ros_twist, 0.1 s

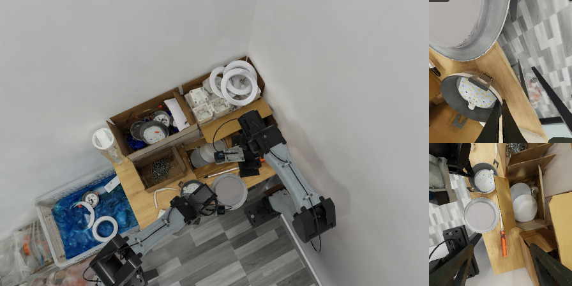R 178 -248 154, 12 35 -93, 97 -26 2, 92. L 129 -45 24, 19 -9 -98, -85 49 -21, 6. Camera -43 -59 1278, 27 -13 -96, -45 -89 -1

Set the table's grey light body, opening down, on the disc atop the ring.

right_twist: {linear: {x: 0.043, y: 0.078, z: 0.102}, angular: {x: 0.69, y: -0.55, z: -0.40}}
right_gripper: {position: 0.092}
left_twist: {linear: {x: -0.037, y: 0.049, z: 0.129}, angular: {x: 0.00, y: 0.04, z: 0.07}}
left_gripper: {position: 0.000}
